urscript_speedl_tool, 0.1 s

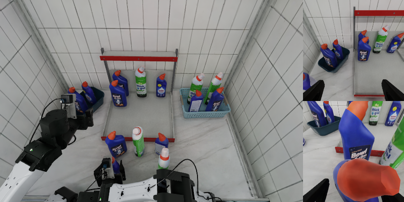R -182 766 272, -8 33 94, 100 0 9, 79. L -296 552 420, 2 32 95, 100 0 -2, 86. Camera 900, 0 76 65, 100 0 0

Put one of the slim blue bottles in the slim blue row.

speedl(in_tool([0.000, 0.000, 0.000, 0.00, 0.00, 0.00]), a=5) # right
rq_move(38) # right
speedl(in_tool([0.000, 0.000, 0.000, 0.00, 0.00, 0.00]), a=5) # left
rq_move(19) # left
